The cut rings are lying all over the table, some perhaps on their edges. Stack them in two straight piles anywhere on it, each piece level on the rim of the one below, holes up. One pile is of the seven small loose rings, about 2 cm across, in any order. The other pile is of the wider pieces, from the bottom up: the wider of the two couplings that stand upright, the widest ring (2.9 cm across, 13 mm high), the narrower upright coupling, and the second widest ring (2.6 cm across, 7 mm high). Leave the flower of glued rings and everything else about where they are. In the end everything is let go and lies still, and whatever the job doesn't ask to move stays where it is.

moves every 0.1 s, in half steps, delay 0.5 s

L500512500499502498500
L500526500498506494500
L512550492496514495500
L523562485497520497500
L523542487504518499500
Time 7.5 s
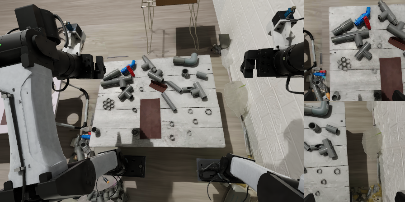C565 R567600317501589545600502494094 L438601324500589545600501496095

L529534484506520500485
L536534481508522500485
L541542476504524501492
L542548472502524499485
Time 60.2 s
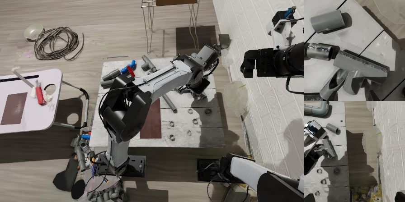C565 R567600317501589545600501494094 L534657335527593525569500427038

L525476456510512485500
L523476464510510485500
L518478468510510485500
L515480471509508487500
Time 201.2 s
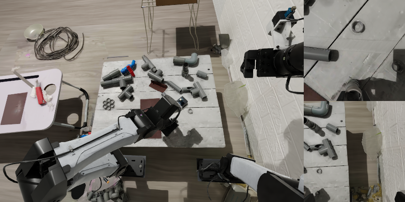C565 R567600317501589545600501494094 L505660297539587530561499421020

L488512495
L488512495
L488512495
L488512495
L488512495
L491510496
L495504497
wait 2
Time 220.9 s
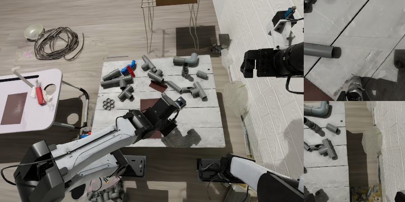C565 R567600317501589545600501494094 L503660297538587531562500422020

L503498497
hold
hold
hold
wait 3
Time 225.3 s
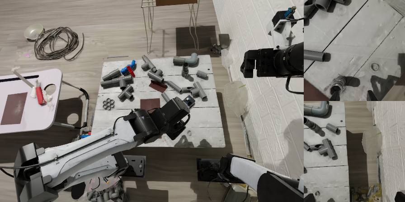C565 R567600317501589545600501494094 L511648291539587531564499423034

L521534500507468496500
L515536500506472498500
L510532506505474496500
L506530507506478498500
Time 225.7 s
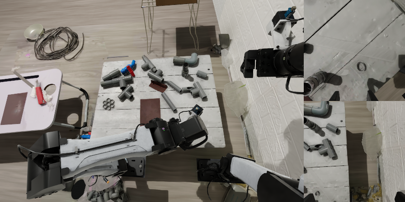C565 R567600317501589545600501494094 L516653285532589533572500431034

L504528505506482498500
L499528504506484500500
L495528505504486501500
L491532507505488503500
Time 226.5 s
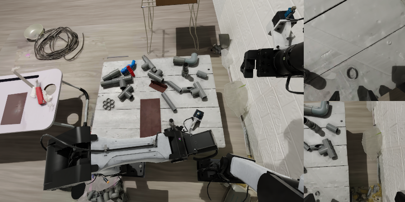C565 R567600317501589545600501494094 L521661282526588540585499448034

L482524503504498507500
L482522503504498507500
L482524503504498507500
L480524504504498507500
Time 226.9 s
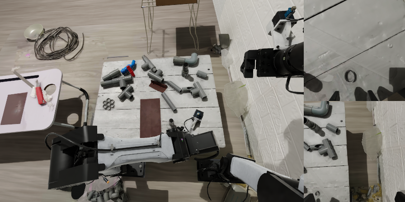C565 R567600317501589545600501494094 L522663282525588541588497452034

L480522504505498509500
L480522504505498509500
L482520503505498509500
L482520503505498509500
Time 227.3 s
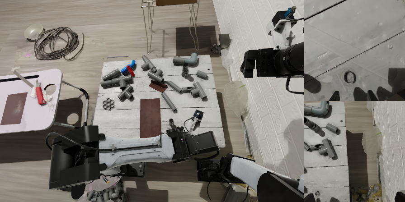C565 R567600317501589545600501494094 L522663283526587541588497452034

L482520503505498509500
L480522504505498509500
L480522504505498509500
L482520503502498508500
L487516504502498506500
L487514504502498506500
L488514503502498506500
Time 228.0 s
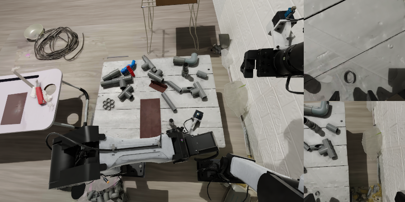C565 R567600317501589545600501494094 L522664282526587542588497452034

L486514502502498506500
L487514504502498506500
L488514503502498506500
L488514503502498506500
L488514503502498506500
L488514503502498506500
L488514503
L488512503
L490508503
L492506502
L492506502
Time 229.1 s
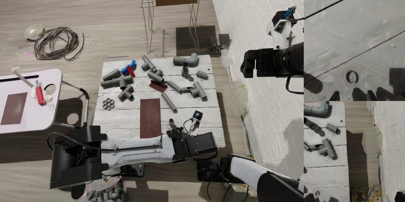C565 R567600317501589545600501494094 L521665283524587542588499452034

L492506502
L492506502
L492506500
L494504500
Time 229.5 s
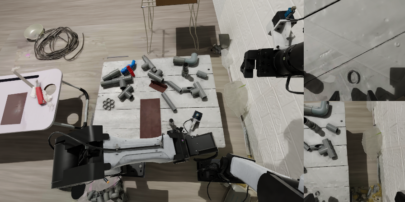C565 R567600317501589545600501494094 L521665283523588542588500452034

L496502501
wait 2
L501508504
L506514507
L508518508
L509520510
L508512508
L507512510
L507512510
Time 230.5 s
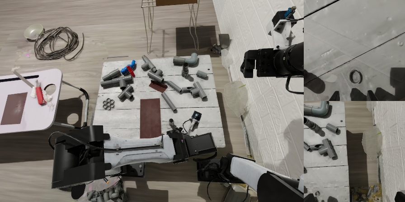C565 R567600317501589545600501494094 L520666283522588543588501453034

L505512509
L505514509
L507514509
L506512507
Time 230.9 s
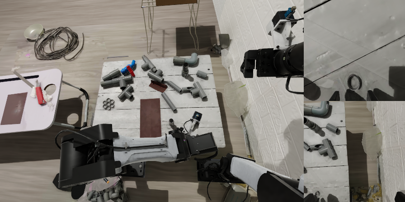C565 R567600317501589545600501494094 L521669284522588543588501453034

L505510505
L503506503
L503504503
L501504502
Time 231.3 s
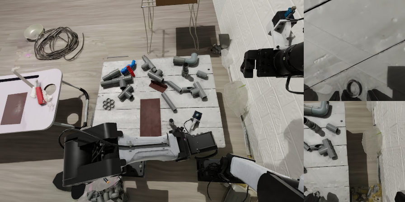C565 R567600317501589545600501494094 L522671285522587543589501454034

L500504500
L500504500
L500504500
L500504500
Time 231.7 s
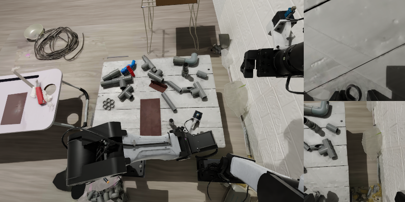C565 R567600317501589545600501494094 L522672285522587544589501454034

hold
hold
hold
hold
hold
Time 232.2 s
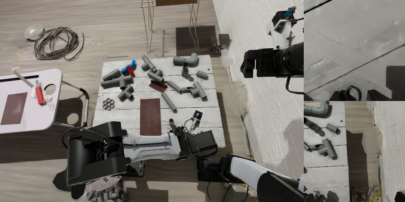C565 R567600317501589545600501494094 L523672286522587544589501454034

hold
hold
hold
L500500500500500500495
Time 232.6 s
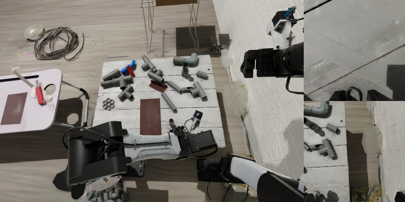C565 R567600317501589545600501494094 L522672286522587543588501453034

L500500500500500500495
L500500500500500500494
L500500500500500500494
L500500500500500500494
L500500500500500500494
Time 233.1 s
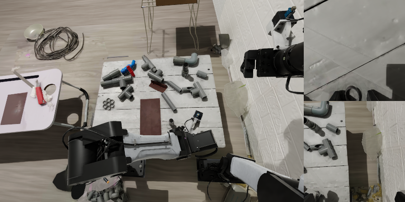C565 R567600317501589545600501494094 L523673286522588543588501452034

L500500500500500500494
L500500500500500500494
L500500500500500500494
L500500500500500500494
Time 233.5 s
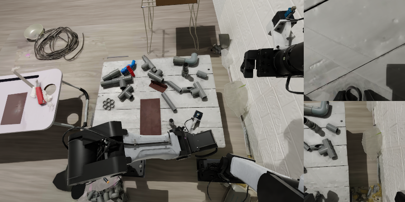C565 R567600317501589545600501494094 L523673286522588543588501452025

L500500500500500500495
L500500500500500500495
L500488500500500500507
L500474500
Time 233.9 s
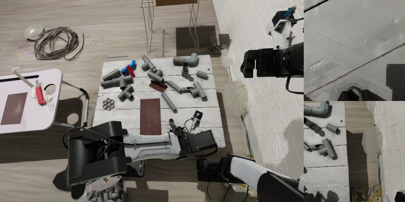C565 R567600317501589545600501494094 L523673286522588543588501452018

L498440501500508500500
L498406501500516500500
L494368508501526496500
L489352513503532495500
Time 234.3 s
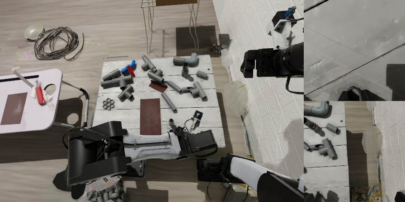C565 R567600317501589545600501494094 L523673286522588543588501452017

L460368520502536501500
L438386522500538506500
L419426521498538509500
L418452517498538509500
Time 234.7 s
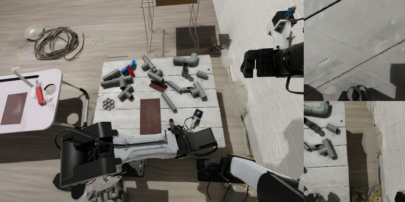C565 R567600317501589545600501494094 L522666286523588542586501449017

L439472505500534506500
L453504495497532505500
L464522489497530505500
L471524492498524501500
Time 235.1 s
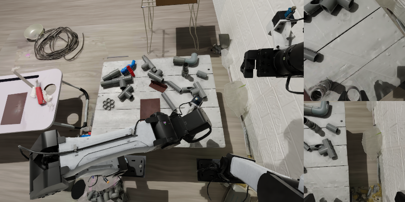C565 R567600317501589545600501494094 L516646292532586539579499439017

L488516495501522498500
L503508497504518493500
L511504501506516490500
L511500503506512490500
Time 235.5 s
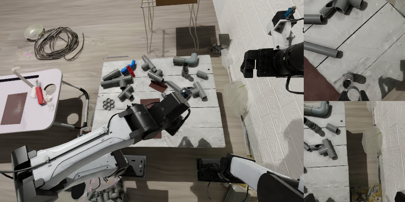C565 R567600317501589545600501494094 L506643295534587535571500430017

L512496505506510490500
L514494504506508490500
L513496503506506490500
L511496503506504490500
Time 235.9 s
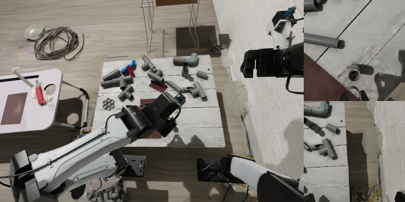C565 R567600317501589545600501494094 L501649294533590530565501424017

L511494503504504491500
L512488505504502491500
L514484504506502490500
L511486503504502491500
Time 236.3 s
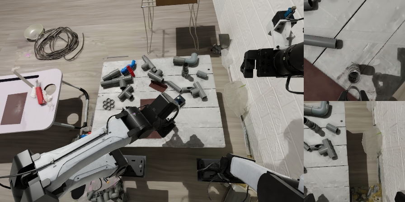C565 R567600317501589545600501494094 L501652294534589529563501422017

L511486503504502493500
L511486503504502493500
L511484503504502493500
L511484503504502493500
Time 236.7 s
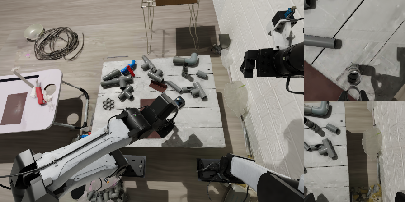C565 R567600317501589545600501494094 L501653294535589528562501421017

L511486501504502493500
L511486501504502493500
L509486502504502493500
L509486502504502493500
L509484502504502493500
L511484503504502493500
L511484503504502493500
L512484505504502493500
L512486507504502493500
L514490506504502493500
L515492508504502493500
L514494506502500493500
L512496507502500493500
L512496507502500493500
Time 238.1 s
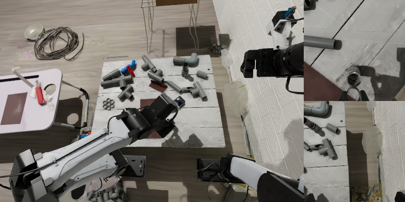C565 R567600317501589545600501494094 L501653295536589529562501421017

L512498507502500493500
L512498507502502493500
L512496505502502493500
L512496505502502493500
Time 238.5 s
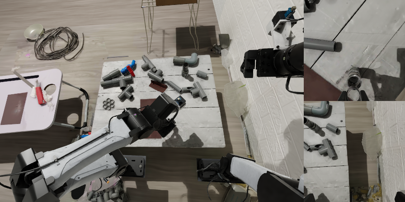C565 R567600317501589545600501494094 L501654295536589529562501421017

L512496505503502495500
L511498503503502495500
L509498504503502495500
L509496504502500493500
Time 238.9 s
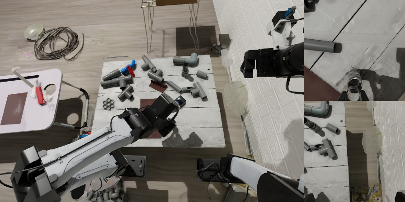C565 R567600317501589545600501494094 L502655296536589529562501421017

L509494504502502493500
L509496504502500493500
L509496504503502495500
L511496503503502495500
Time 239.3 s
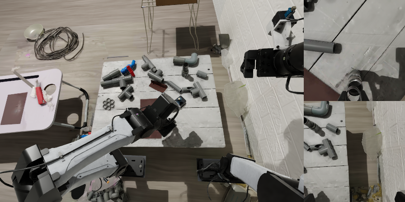C565 R567600317501589545600501494094 L502656296536589529562500421017

L511494503503502495500
L511494503503502495500
L509494502503502495500
L509494502503502495500
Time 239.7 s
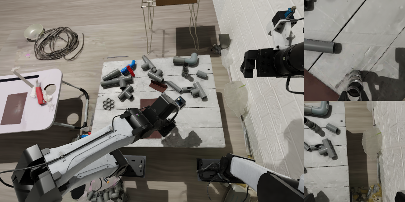C565 R567600317501589545600501494094 L502657296536589529562500421017

L509494502503500495500
L511492503502500493500
L511490503502500493500
L511490501503502495500
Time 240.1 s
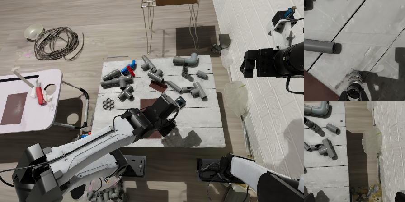C565 R567600317501589545600501494094 L502657296536589529562500421017

L509492502503500495500
L509492502503500495500
L509492502503500495500
L509490502503500495500
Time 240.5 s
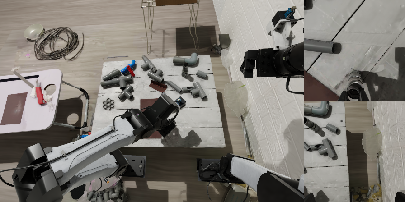C565 R567600317501589545600501494094 L502658296536589529562500421017

L509490502503500495500
L507490504
L507490504
L507490502
L509490502
L507490502
L507490504
L507488504
L509488502
L509490502
L509490502
L509492502
L509492502
L509492502
L508494500
L508494500
L508494500
L506496500
L504496501
L504496501
L504496499
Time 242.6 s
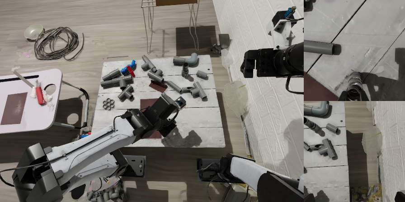C565 R567600317501589545600501494094 L502658296537588529561500421017

L504496499
L504496499
L504496499
L504496499
L504496501
L502496501
L502496501
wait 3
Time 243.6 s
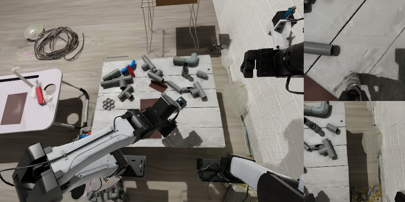C565 R567600317501589545600501494094 L503658296538588529561500421017

hold
hold
L502496499501500498516
L500498500499500498516
L500498500499500498510
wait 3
